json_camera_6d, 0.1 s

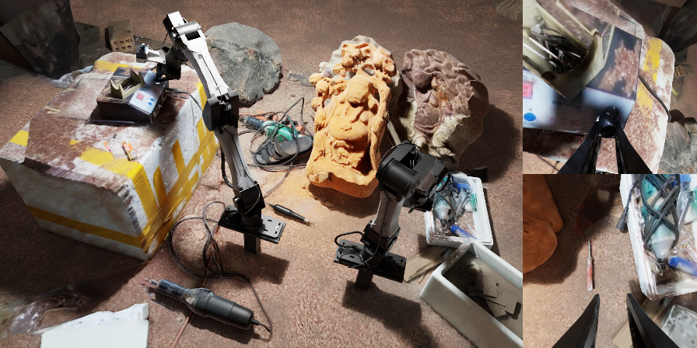R 520 104 1481, 18 30 94, 93 26 -26, 36. L -338 -322 1427, -62 38 68, -5 -89 44, 22. Camera 1309, 0 -67 -74
{"right": {"position": [0.520, 0.104, 1.481], "rotation": [0.326, -0.916, 0.234, 0.929, 0.264, -0.261], "gripper": 0.036}, "left": {"position": [-0.338, -0.322, 1.427], "rotation": [-0.780, -0.240, -0.578, -0.055, -0.894, 0.445], "gripper": 0.022}}

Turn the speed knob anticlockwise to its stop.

{"right": {"position": [0.520, 0.103, 1.481], "rotation": [0.325, -0.916, 0.233, 0.929, 0.264, -0.260], "gripper": 0.036}, "left": {"position": [-0.342, -0.324, 1.426], "rotation": [-0.771, -0.249, -0.586, -0.049, -0.894, 0.445], "gripper": 0.046}}
